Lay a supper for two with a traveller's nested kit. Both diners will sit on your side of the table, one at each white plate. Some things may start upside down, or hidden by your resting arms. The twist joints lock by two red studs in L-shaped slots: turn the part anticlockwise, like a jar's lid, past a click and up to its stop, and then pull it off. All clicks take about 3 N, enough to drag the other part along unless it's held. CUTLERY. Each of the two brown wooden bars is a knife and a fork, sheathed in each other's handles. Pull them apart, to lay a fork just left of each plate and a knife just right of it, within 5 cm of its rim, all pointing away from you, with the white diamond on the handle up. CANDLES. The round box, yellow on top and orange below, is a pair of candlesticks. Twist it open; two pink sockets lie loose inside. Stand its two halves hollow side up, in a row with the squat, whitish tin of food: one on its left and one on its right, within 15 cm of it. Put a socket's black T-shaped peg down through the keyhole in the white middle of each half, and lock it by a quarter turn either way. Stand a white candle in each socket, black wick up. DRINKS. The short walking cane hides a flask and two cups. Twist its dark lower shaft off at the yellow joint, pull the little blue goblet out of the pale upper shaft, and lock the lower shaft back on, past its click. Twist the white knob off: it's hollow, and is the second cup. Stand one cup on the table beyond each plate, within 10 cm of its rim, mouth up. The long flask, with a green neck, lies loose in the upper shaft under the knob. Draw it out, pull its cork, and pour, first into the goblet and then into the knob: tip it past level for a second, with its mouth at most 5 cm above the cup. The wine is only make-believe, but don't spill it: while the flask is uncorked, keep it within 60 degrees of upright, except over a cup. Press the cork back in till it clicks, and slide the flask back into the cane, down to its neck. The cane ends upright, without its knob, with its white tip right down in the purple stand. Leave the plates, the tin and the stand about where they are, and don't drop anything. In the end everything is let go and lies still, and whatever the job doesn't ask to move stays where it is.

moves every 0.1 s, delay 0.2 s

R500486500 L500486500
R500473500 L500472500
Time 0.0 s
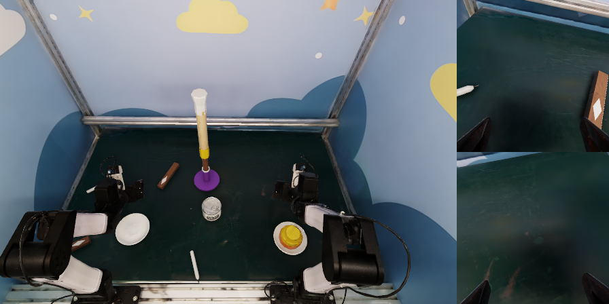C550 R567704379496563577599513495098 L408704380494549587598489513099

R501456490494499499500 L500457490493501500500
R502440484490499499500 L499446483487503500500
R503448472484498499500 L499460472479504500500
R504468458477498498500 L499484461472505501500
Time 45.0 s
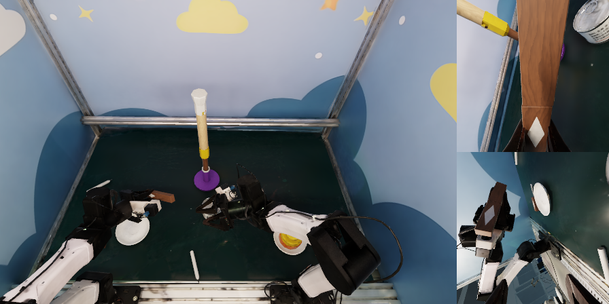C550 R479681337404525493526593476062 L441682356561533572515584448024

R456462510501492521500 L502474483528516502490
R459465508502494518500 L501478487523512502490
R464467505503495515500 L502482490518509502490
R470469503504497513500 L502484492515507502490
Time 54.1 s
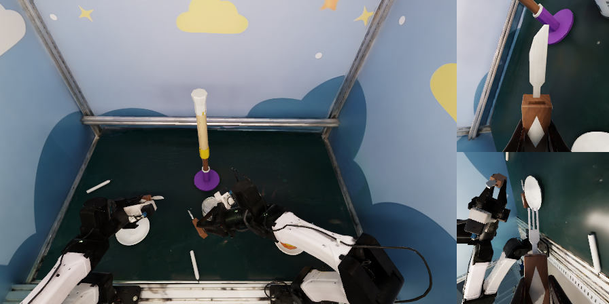C550 R485680326412548500548587490024 L432691353535547581534574442024

R537526501509504476490 L492509488483473495490
R537524502510504477490 L493509488483474495490
R538524502509504477490 L493511487482474495490
R538525502509504476490 L494511486482474495490
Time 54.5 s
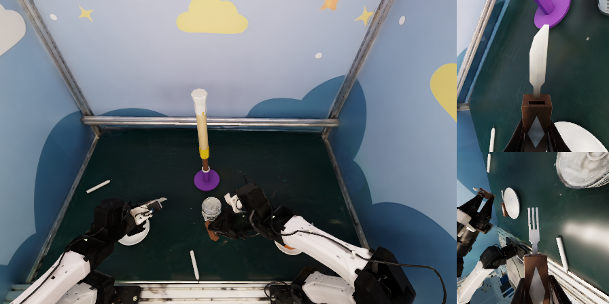C550 R493684326421561508561579496024 L433694349523559577547563438024

R539527501508504475490 L495511486482474495490
R540529500507505475490 L496510485482474495490
R541529498507505475490 L497510485482474495490
R541529497507505475490 L497510484482474496490
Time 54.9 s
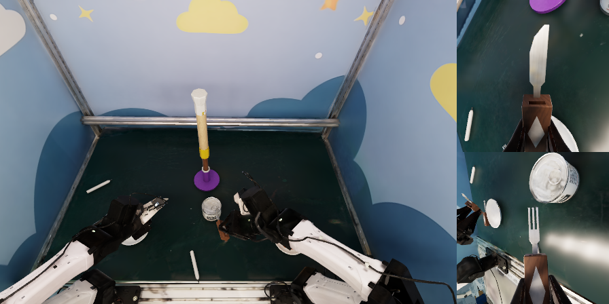C550 R502687328433572520573568502024 L435697345513572568562547437024

R540527497507504475490 L497510484482475496490
R540526497507504475490 L497511483482475496490
R541525497507504475490 L497510482482475497490
R541525497507505474490 L499511481481476497490
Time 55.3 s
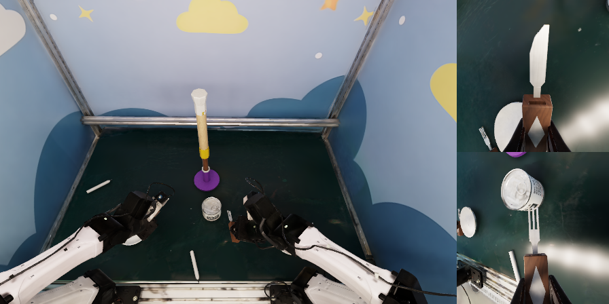C550 R513692328450580533585552505024 L438700342505585553578530445024

R541524497507505474490 L500511481481476496490
R542524498507506474490 L500511480480476496490
R542523498506506475490 L501511480480477497490
R541522497506505476490 L501510480481477497490
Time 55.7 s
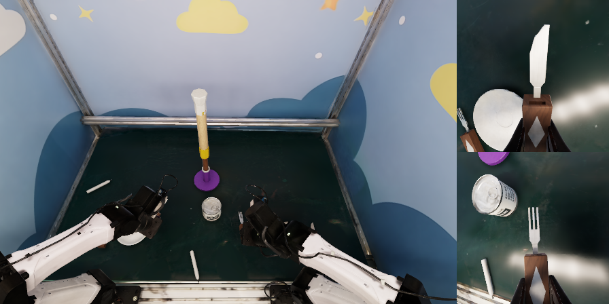C550 R521696328464584541593537505024 L439703339500592539589518458024

R537522496506504477490 L500511482482477498490
R535524495505504478490 L499511483482477498490
R533529495505504479490 L499515484482478498490
R532530497504505481490 L498518485483480498490
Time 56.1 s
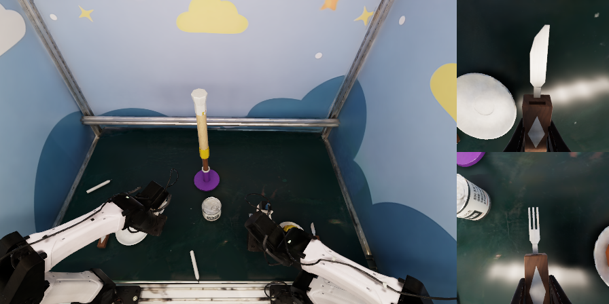C550 R529702327481585550598519505024 L442706336499598521597505477024

R525523499504505485490 L497515486486485500490
R517517502503504490490 L496515487489489501490
R511514503503503493490 L496515489492491501490
R510515502502503493490 L495516491493493502490
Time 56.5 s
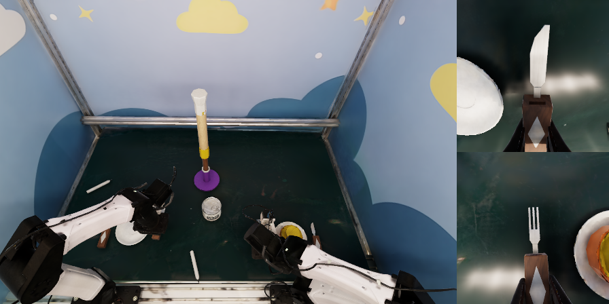C550 R535709326491585552600508503024 L443710334501600509600500491024

R510515501501503493490 L494517491494494503490
R509512500500502494490 L492517489494495503490
R509510500500502494490 L490514488495496504490
R510510499499502493490 L489513487495497505490
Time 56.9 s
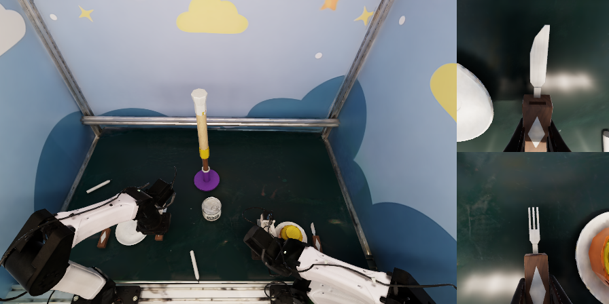C550 R536712326492583555600508503024 L445714334503600506600497497024

R511510498499502493490 L488513486494498505490
R513512497498502492490 L487515485494499506490
R514513496498502492490 L487515484494499506490
R513510497498502492490 L487512485494499506490
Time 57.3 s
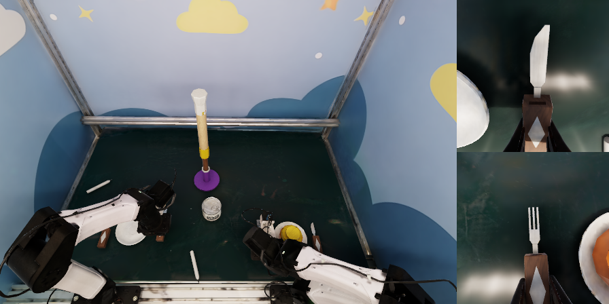C550 R536714326493584554600507502024 L445716334504600505600496499024

R512508498499502493490 L488509486495499506490
R511506498499502493490 L488508487495499506490
R511506498499502493490 L488507487495499506490
R512506498499502493490 L488507486495499506490
